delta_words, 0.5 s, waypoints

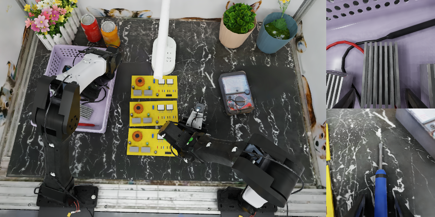R 134 876 279, 25 64 72, 95 -2 -31, 42. L -292 867 392, -62 79 -1, 18 16 97, 65. Camera 895, 2 94 35, 100 -2 0

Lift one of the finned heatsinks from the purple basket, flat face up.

R right 1 down 9 near 1 tipnear 1 ccw 1 tipleft 1 close 7 L right 2 down 2 away 1 tipaway 1 cw 1 tipright 1 close 6
